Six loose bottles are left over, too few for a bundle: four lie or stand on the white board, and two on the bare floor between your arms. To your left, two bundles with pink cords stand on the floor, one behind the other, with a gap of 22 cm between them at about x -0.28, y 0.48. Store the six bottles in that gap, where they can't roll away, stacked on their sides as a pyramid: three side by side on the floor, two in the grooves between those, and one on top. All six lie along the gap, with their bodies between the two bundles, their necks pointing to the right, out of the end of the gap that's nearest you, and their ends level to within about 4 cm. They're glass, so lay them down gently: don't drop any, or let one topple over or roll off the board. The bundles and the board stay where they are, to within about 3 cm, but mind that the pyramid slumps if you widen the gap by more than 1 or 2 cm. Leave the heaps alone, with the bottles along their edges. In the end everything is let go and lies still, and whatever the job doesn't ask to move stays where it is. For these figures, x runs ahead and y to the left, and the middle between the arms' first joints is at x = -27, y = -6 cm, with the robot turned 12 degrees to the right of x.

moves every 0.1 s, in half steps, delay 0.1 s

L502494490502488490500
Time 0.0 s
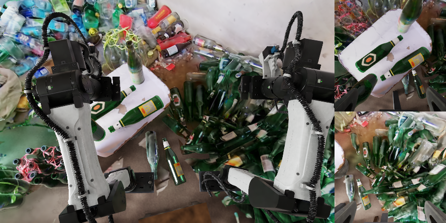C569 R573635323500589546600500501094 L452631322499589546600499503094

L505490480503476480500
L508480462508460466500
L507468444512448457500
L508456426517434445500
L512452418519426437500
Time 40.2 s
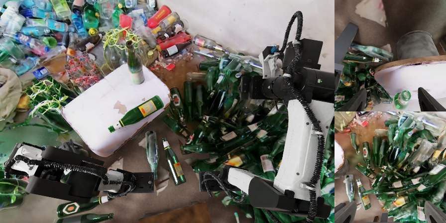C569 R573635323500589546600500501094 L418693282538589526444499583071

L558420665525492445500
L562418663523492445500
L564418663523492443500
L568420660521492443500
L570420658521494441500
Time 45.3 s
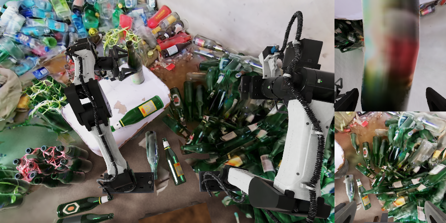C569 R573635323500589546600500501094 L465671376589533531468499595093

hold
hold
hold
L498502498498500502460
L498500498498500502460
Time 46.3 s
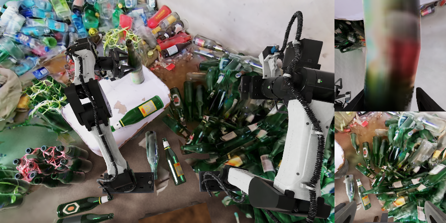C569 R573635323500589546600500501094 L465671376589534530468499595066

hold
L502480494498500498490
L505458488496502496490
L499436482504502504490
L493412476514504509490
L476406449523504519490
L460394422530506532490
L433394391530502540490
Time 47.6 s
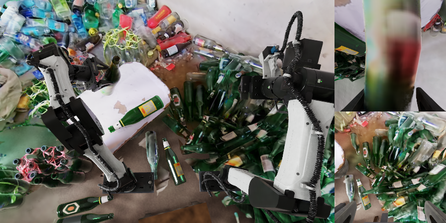C569 R573635323500589546600500501094 L443661350566567534471481594066

L405492351510502551490
L405490351509502553490
L407490353509504557490
L405496355507504558490
L405500357505504562490
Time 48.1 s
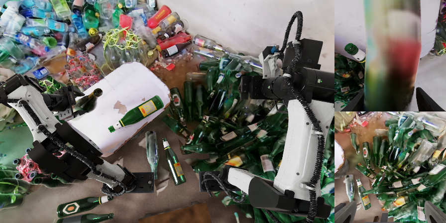C569 R573635323500589546600500501094 L419664317538586535472475593066

L399504359503504566490
L397504357501506570490
L393504355498506574490
L391504350492506578490
L387502348488504582490
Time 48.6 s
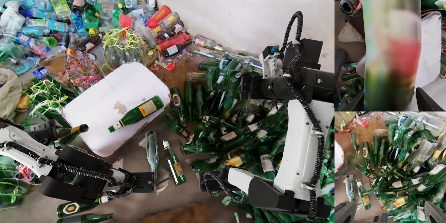C569 R573635323500589546600500501094 L402670286508595531474472592066

L383502346482504583490
L378500342478502587490
L382510340472502585490
L384516338466502580490
L389534346462502574490
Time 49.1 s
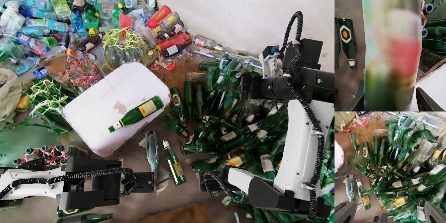C569 R573635323500589546600500501094 L390680254477595518475476594066

L391544352460502570490
L400564371459502564490
L406580381459502558490
L417588402461502556490
L420586414461500558490
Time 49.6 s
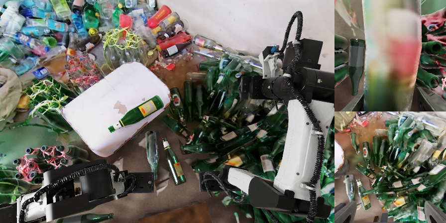C569 R573635323500589546600500501094 L386703235464593504474486595066

L437588443467496552490
L450592465476494549490
L462592498484496539490
L469590522488496533490
L456568532490500534490
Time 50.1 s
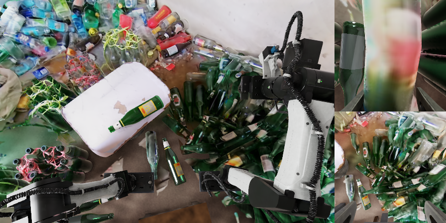C569 R573635323500589546600500501094 L395737234466594498472492596066

L444552533492500536490
L437530519492498536490
L439522511492496534490
L444510503493498530490
L452506500493498526490
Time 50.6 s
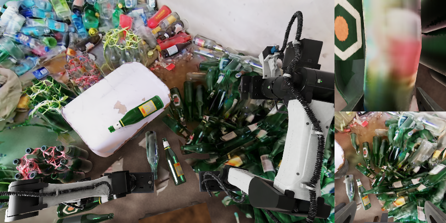C569 R573635323500589546600500501094 L400755244469595500475492597066

L452490494495498524490
L450482490495498524490
L447474487495498526490
L449474487495498526490
L451476488495498524490
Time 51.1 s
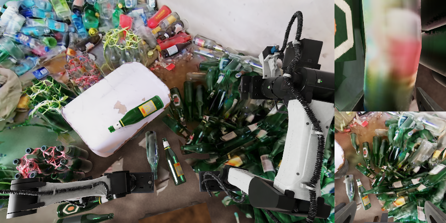C569 R573635323500589546600500501094 L400758245469595500476492597066

L452476490495498524490
L456478490495498522490
L462480490495498520490
L470482493497498516490
L478486495497498512490
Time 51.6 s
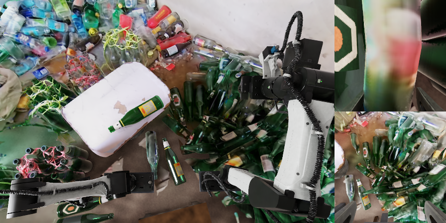C569 R573635323500589546600500501094 L396756244462592498476492597066

L486490497500500508490
L492494498
L496496500
hold
hold
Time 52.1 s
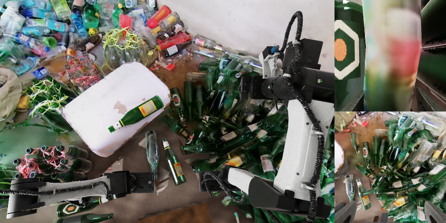C569 R573635323500589546600500501094 L394755243459591497476492597066

hold
L504502504500500498490
L508504508
L510506508500500496490
L515510511500500494490
L519512513500500492490
L521514511500498490490
L525520511501498488490
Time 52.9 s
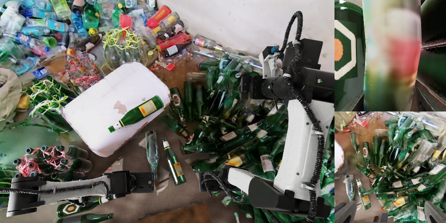C569 R573635323500589546600500501094 L394755245459591498476491597066

L528524509501498486490
L529526511501500484490
L535532512501500482490
L533536512501500482490
L532536508501498484490
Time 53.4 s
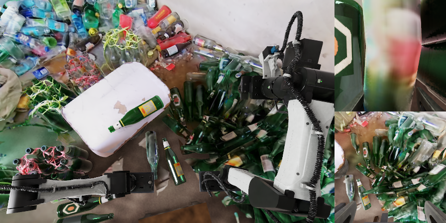C569 R573635323500589546600500501094 L395757246461592498476492597066

L528536505501498486490
L524534505501500488490
L520532505500500490490
L516532505500500492490
L512530503500500494490
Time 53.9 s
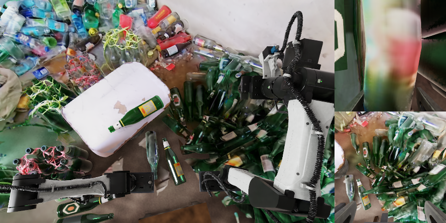C569 R573635323500589546600500501094 L397761246464593498475492597066

L510528502
L508528502
L508528502
L508528504
L510528502
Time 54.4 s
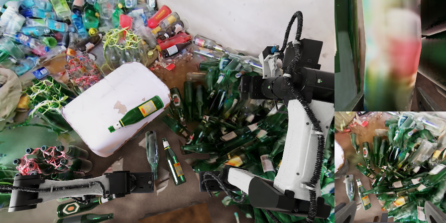C569 R573635323500589546600500501094 L397764246464593498475492597066

L510530502
L500500500500500500490
L500500500500500500490
L506502500
hold
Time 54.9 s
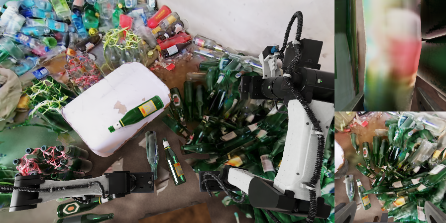C569 R573635323500589546600500501094 L396765246462593498475492597066

L506506502
L508510502500500496490
L510512502
L514516503500500492490
L518522505500500492490
L522522505500500490490
L528526505501500488490
L532530508501500486490
L532532508501500486490
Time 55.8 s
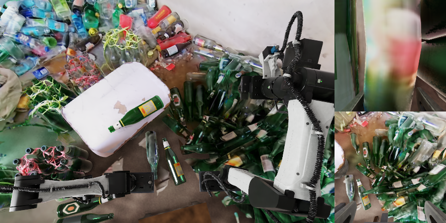C569 R573635323500589546600500501094 L396765246462592498475492597066

L500500500500500500490
L500500500
hold
hold
L502506502
L506510502500500496490
L510512502
L516516505500500492490
L522520505500500490490
L522522505500500490490
L528526507501500488490
L532530508501500486490
L532532508501500484490
L500500500500500500490
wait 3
L498502500500500500514
L498502500500500500508
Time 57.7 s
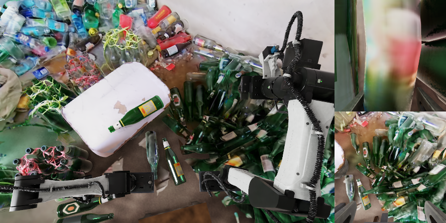C569 R573635323500589546600500501094 L395765246461592498475492596066

L500502500500500500507
L496502506
L498502506
L498502506
L498502506
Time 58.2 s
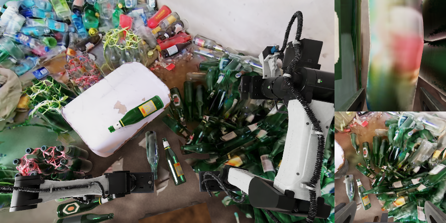C569 R573635323500589546600500501094 L396765245461592496474494596074

L498502506
L498502506
L506494506502502496500
L514486507502502492500
L522470507505504488500
L528454507505506486500
L539446514505520480500
L557452519507532472500
L587458520512546463500
